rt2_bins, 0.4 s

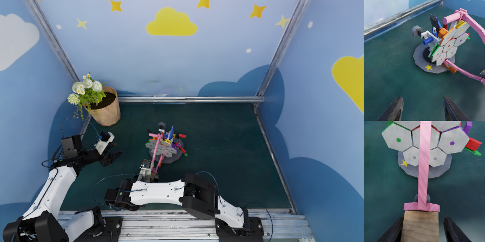R 180 81 123, 76 -19 -63, -22 -98 3, 49. L 286 241 190, 59 -65 -47, -74 -67 0, 54. Camera -122 -54 889, 63 0 -77, 0 -100 0

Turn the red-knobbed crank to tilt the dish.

0 113 129 143 125 130 127 120 128 128 128 128 128 129 110
